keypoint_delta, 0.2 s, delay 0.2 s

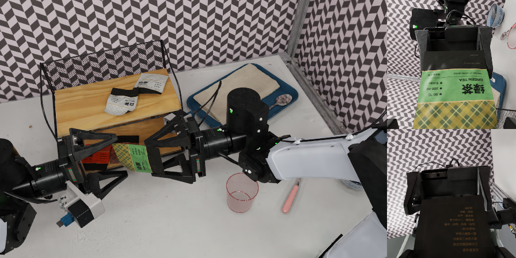R -73 509 367, -96 2 -27, 7 98 -19, 69. L -143 510 365, 94 -1 35, 6 99 -14, 91. Camera 745, 0 76 65, 100 0 0

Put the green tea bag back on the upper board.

R500500500500504499500496501 L511501504502504497500496504
